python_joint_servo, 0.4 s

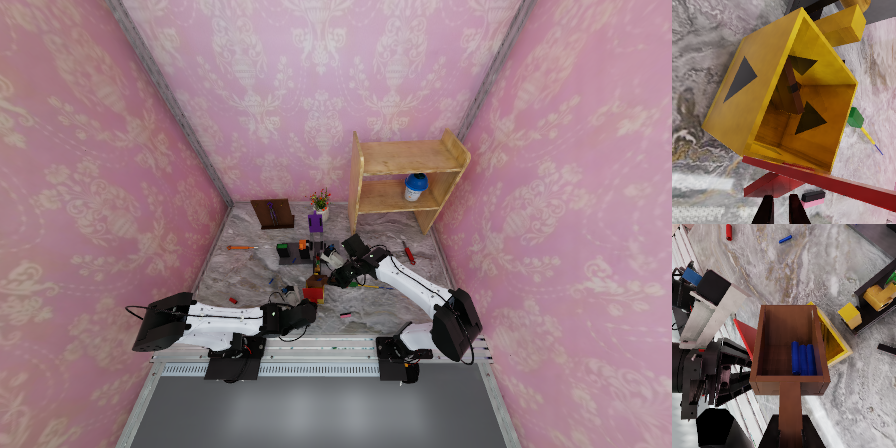R joints 38 78 58 -43 -33 -3, 194 -37 167, -5 66 -75, 75 -47 -47, 12. L joints -78 76 30 -10 -26 -105, 132 30 64, 53 -41 -74, 38 -67 64, 11. Camera -111 -54 898, 62 0 -79, 0 -100 0
right.servo_j([0.666, 1.364, 1.021, -0.744, -0.579, -0.057])
right.gripper.move(0.012)
left.servo_j([-1.363, 1.327, 0.526, -0.168, -0.459, -1.826])
left.gripper.move(0.011)

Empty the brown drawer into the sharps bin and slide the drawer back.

right.servo_j([0.666, 1.373, 1.012, -0.712, -0.575, -0.051])
right.gripper.move(0.000)
left.gripper.move(0.010)
